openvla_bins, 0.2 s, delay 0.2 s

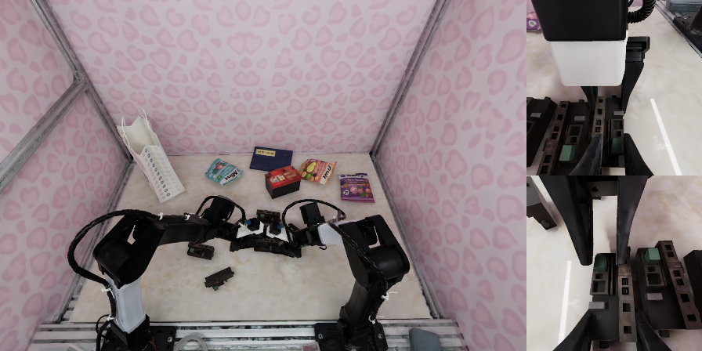R 43 250 918, -77 36 53, 9 -76 65, 41. L -17 229 890, 85 39 35, -9 77 -64, 24. Camera 880, -1 -65 -76

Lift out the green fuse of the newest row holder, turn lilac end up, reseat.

128 128 128 129 128 128 0 128 128 128 128 127 128 65
